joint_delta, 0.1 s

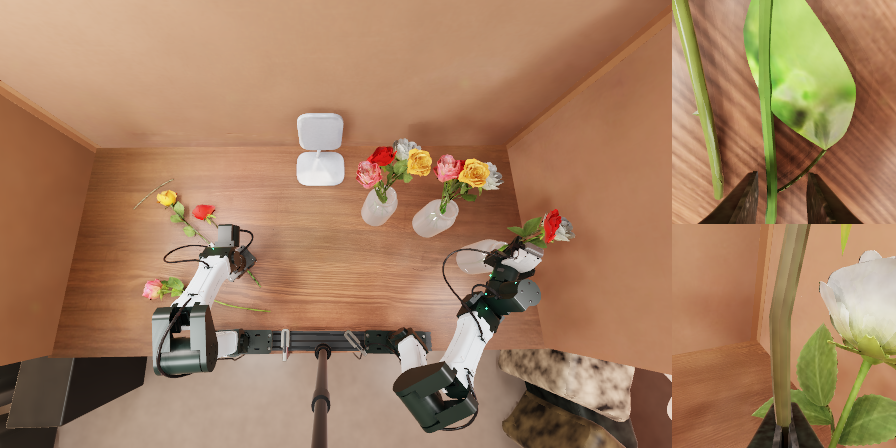R joints -50 70 38 25 -19 -13, 295 -527 272, 85 -51 -12, -49 -86 15, 5. L joints 3 94 42 -38 1 -41, 239 261 21, 2 0 -100, 71 -71 1, 26. Camera 149 -7 998, 24 -4 -97, 1 -100 4

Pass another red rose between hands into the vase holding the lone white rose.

R486527460549489482495 L499504478513503500499
